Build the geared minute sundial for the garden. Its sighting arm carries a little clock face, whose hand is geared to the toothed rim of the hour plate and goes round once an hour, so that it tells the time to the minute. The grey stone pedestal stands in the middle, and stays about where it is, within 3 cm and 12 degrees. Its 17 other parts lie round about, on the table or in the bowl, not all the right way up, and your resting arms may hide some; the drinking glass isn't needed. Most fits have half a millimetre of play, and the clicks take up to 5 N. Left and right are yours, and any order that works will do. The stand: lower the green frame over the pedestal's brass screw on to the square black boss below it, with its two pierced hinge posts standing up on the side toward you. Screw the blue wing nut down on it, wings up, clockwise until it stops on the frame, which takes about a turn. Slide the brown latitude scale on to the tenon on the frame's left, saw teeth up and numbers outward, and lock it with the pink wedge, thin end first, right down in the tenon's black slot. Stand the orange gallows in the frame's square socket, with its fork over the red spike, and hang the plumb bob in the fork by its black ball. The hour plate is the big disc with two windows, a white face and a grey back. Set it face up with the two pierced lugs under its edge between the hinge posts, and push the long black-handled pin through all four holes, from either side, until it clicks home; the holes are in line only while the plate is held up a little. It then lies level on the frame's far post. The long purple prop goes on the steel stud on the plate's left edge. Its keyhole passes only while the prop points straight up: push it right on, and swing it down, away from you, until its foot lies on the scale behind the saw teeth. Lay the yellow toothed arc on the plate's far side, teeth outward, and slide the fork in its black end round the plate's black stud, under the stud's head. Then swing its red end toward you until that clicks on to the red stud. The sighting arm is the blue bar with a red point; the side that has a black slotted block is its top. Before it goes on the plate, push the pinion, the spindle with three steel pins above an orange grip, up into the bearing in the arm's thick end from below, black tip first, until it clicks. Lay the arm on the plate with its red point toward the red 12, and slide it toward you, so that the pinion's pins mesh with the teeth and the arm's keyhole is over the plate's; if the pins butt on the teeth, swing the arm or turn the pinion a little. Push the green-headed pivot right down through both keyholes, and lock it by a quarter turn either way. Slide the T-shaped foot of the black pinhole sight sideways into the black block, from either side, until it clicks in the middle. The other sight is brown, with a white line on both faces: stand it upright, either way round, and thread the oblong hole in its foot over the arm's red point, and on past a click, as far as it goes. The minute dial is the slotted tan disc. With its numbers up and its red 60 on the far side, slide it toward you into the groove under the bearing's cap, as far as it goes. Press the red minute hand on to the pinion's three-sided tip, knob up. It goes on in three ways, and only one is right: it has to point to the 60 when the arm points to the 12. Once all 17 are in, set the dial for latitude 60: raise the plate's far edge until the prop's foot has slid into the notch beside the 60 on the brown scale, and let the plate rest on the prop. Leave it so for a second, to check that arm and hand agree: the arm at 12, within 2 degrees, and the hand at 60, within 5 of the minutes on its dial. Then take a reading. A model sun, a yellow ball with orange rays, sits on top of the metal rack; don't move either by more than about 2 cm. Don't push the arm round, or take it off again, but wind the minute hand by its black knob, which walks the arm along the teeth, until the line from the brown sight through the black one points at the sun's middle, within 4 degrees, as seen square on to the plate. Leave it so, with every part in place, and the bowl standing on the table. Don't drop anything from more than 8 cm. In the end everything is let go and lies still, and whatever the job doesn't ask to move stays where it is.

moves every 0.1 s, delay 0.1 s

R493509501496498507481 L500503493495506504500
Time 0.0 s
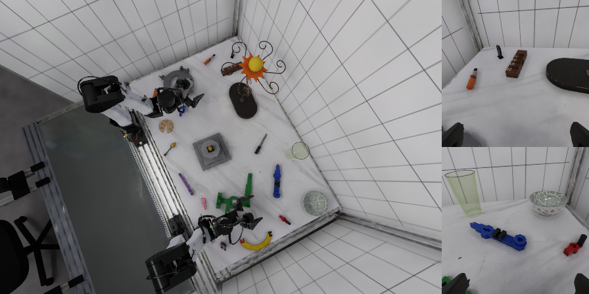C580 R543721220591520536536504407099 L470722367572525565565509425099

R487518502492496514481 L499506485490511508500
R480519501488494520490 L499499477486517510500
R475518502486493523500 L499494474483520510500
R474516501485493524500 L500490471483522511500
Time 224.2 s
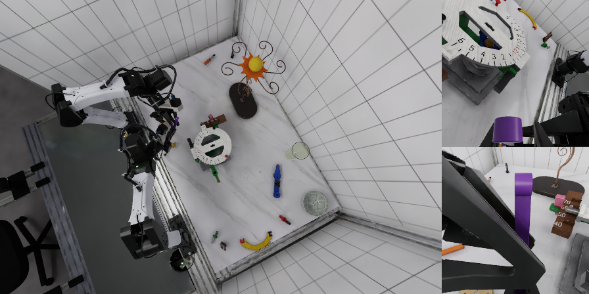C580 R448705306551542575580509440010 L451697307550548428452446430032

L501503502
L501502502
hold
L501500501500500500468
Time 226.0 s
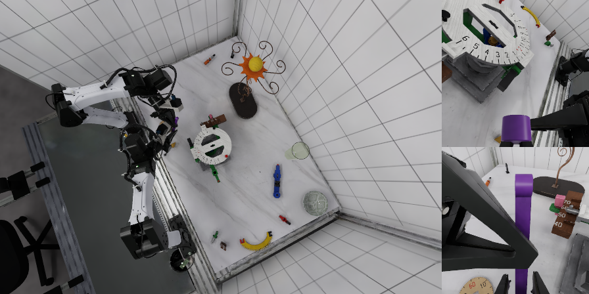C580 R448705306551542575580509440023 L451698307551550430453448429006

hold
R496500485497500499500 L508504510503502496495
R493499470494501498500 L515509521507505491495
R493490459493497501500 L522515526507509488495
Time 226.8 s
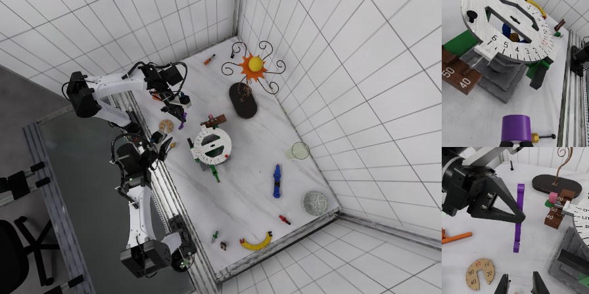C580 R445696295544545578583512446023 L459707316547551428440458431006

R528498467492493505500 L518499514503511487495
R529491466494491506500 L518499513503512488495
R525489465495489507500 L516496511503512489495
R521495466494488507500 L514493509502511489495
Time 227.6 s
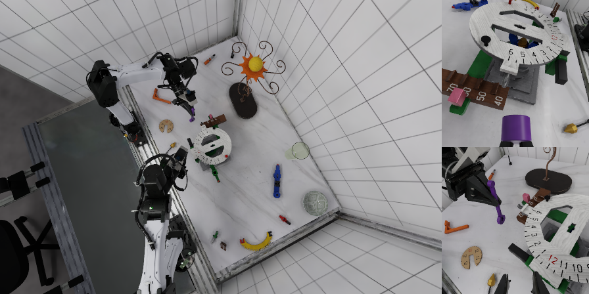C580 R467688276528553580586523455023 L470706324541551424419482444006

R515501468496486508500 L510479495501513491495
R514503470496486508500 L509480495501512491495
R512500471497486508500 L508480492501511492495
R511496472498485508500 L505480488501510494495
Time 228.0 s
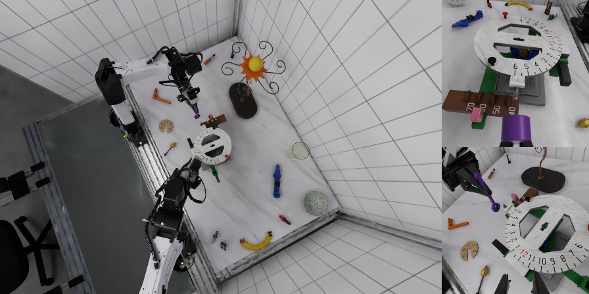C580 R477685267520554582587528460023 L474700324538551422412495454006

R509492475499486507500 L505480487501509495495
R509491475500485507500 L504486488499505497495
R511492474501485508500 L503493490497501500495
R509496476500486508500 L502497492495499502495
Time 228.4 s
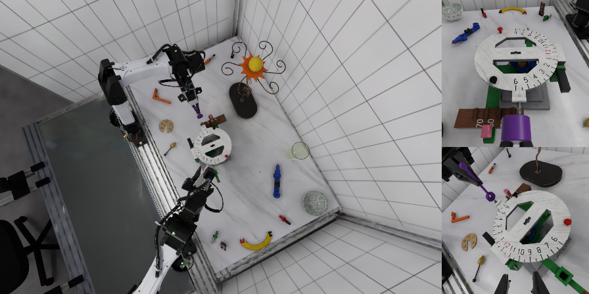C580 R487684259512556582587534464023 L476696321536551422408503460006

R509498477500486509500 L502498491495499502495
R509498478500486509500 L501499491496499502495
R514497474501487509500 L501499489496500502495
R516497474501489508500 L501497491496500501495
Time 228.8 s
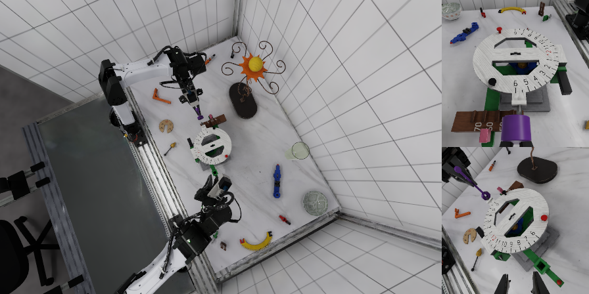C580 R498683251505557582585540467023 L477697320535551421408501460006

R514498476502489508500 L500495493496499501495
R511499480502490507500 L499495496496499501495
R506499484502491506500 L498494496496499501495
R503500489502492505500 L498494496496499501495
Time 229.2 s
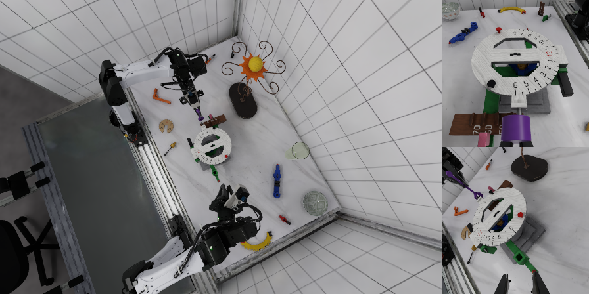C580 R508684244500558582585544469023 L477697319535551421408501460006

R501500492502494504500 L498494496496499501495
R501501494502495504500 L498494496496499501495
R500501495502496504500 L498494496496499501495
R500500496502497504500 L498494496496499501495
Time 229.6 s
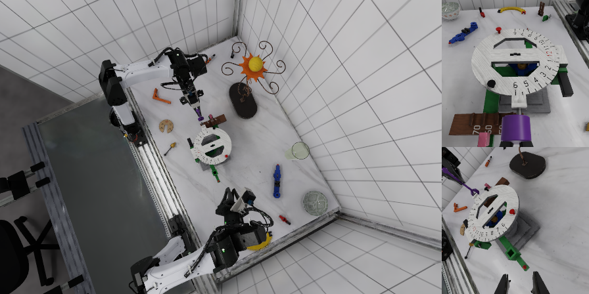C580 R512685241498558581585544471023 L477697319535551421408501460006

R499499497502498504500 L498494496497499501495
R499498497502498504500 L498495496
R499498498502498504500 L499495497
R500498498502498504500 L499496498
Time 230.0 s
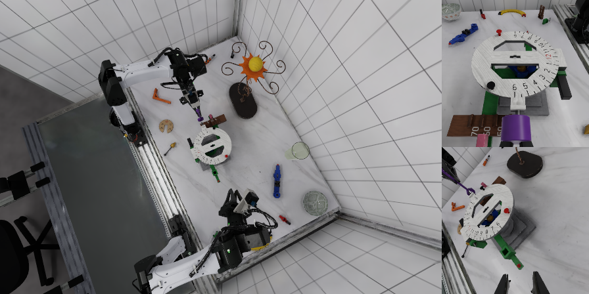C580 R515686240498559581585543471023 L477696319535550421409499459006

R497498498502498505500 L499497498
R495497499502498505500 L499497498
R492496500502498505500 L499497498
R491496501502498505500 L499497498
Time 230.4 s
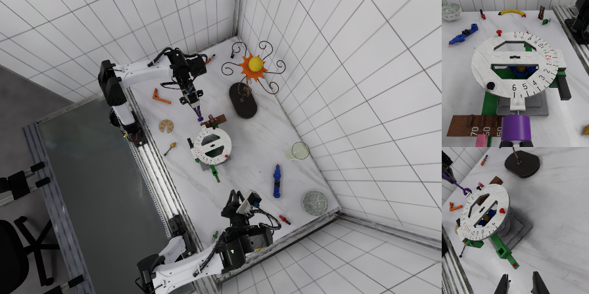C580 R516687240498559581585543471023 L477696319535550421409499459006

R491496501502498505500 L499497498
R492496501502498505500 L499497498
R492496501502498504500 L499498498
R492497501502498504500 L499499499
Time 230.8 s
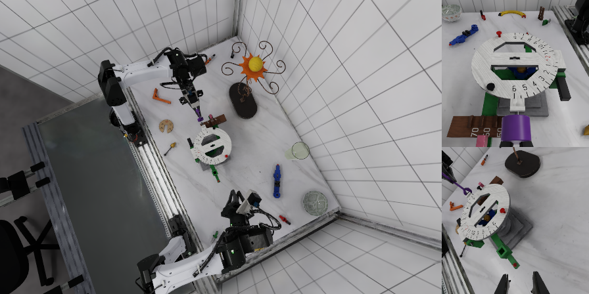C580 R516686240498559581585543471023 L477696318535549420409500459006

R492497501502498505500
R492497501502498505500
R492497501502498505500
R492497501503498505500
R492497501503498505500
R493497500502499504500
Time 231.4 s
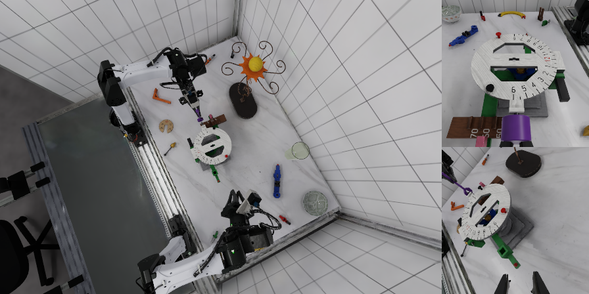C580 R516686240496559581585544472023 L477696318535549420409499459006

R494498500502499503500
R494498500502499503500
R494498500502499503500
R494498500502499503500
R494498500502499503500
R494498500502499503500
R495499500501499503500
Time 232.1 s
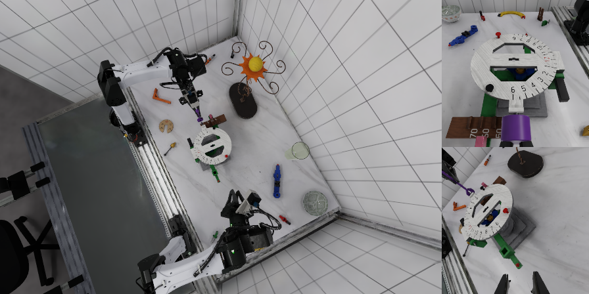C580 R515686240495558581585545472023 L477696318535549420409499459006

R496499500
R497500500
hold
hold
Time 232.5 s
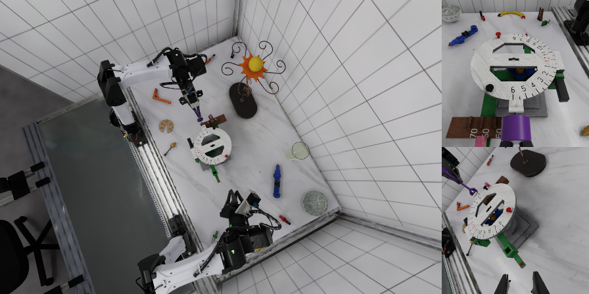C580 R514686240494557582584547473023 L477696318535549420409499459006

hold
L502499499500500499495
L503498498
L503498496
L503498495
L503498495
L502498497
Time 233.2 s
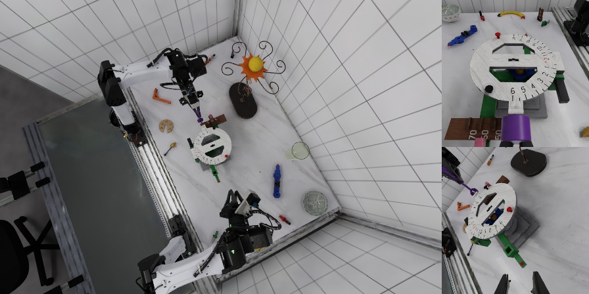C580 R514686240494557582584547473023 L477696317534549420409498459006

L502497498
L502496499
L502496499
L501496499
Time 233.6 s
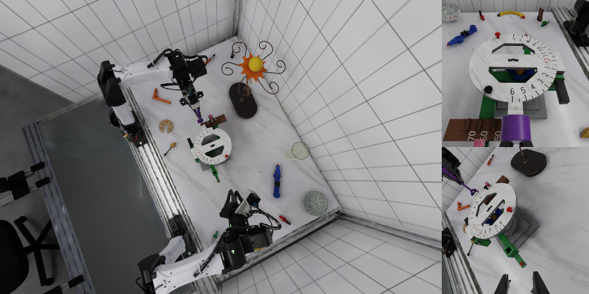C580 R514686240494557582584547473023 L477696317535549420409498459006

L502496499
L502496499
L502496499
L502496499
L501496499
L501497499
L501497499
L501499499
hold
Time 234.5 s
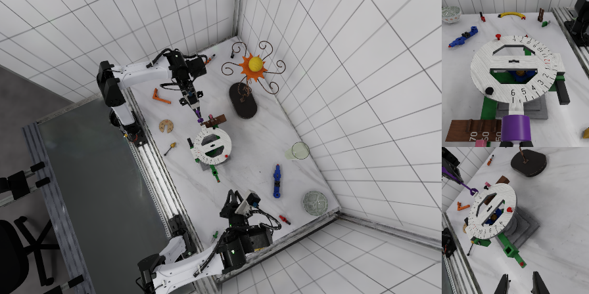C580 R514686240494557582584547473023 L477695317535549420409499459006

hold
L501499498
L502499498500500498495
L502499497
L502499497
L502499497
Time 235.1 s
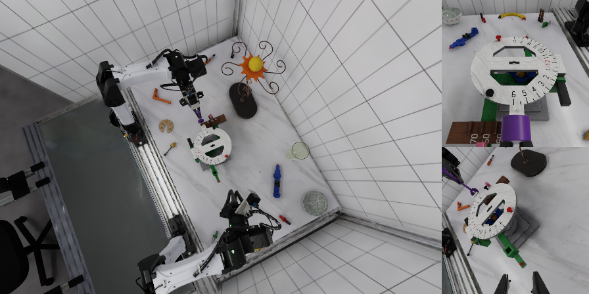C580 R514686240494557582584547473023 L478695316536548420409500459006

L502499497
L502499497
L502500497
L502500497
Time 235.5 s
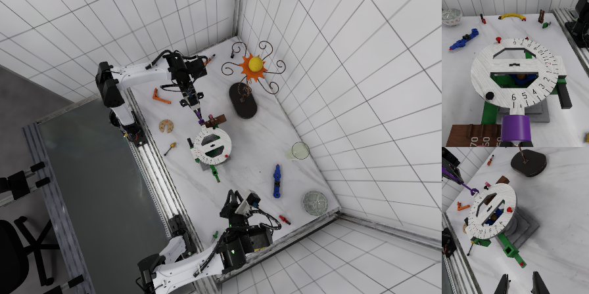C580 R514686240494557582584547473023 L478695315536548420409501459006

L502500497
L503499497
L503499497
L504499496
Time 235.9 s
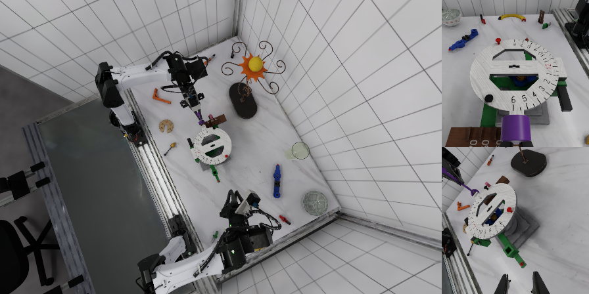C580 R514686240494557582584547473023 L479695314536548420409500459006

L504500494
L504500495
L503500495
L503499497
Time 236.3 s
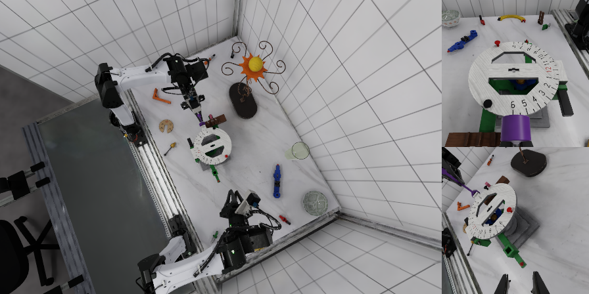C580 R514686240494557582584547473023 L479695312536548420409500460006

L503500497
L503500497
L502498495499501499495
L501496493497502498495
